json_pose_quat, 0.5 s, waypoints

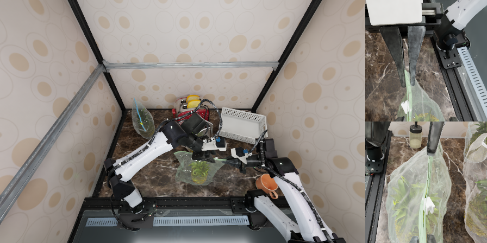R 148 -141 263, 17 91 -38, 99 -14 9, 8. L 139 -72 324, -20 -71 -67, -96 27 0, 35. Camera -126 65 886, 64 -1 -77, -1 -100 0
{"right": {"position": [0.148, -0.141, 0.263], "rotation": [0.335, -0.610, -0.563, -0.445], "gripper": 0.008}, "left": {"position": [0.139, -0.072, 0.324], "rotation": [0.324, 0.551, -0.729, 0.245], "gripper": 0.035}}

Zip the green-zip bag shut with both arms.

{"right": {"position": [0.148, -0.141, 0.264], "rotation": [0.338, -0.611, -0.560, -0.445], "gripper": 0.000}, "left": {"position": [0.158, -0.058, 0.325], "rotation": [0.314, 0.578, -0.708, 0.258]}}
